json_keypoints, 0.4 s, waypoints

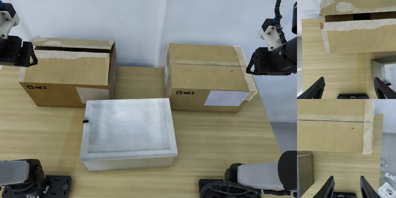R 278 -338 308, 43 3 -90, 6 -100 -1, 44. L 266 329 317, 46 -1 -89, -4 -100 -1, 81. Camera -116 -4 720, 56 -4 -83, 1 -100 6
{"right": {"points": [226.7, -342.0, 416.7, 276.0, -306.4, 308.4, 279.5, -370.0, 307.8]}, "left": {"points": [210.8, 330.0, 423.5, 264.3, 278.4, 316.5, 267.8, 379.7, 317.4]}}

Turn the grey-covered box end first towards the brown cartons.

{"right": {"points": [249.5, -306.6, 406.8, 285.4, -279.3, 295.2, 289.4, -298.8, 293.4]}, "left": {"points": [178.9, 285.8, 408.4, 227.7, 236.4, 298.4, 225.3, 336.6, 298.0]}}
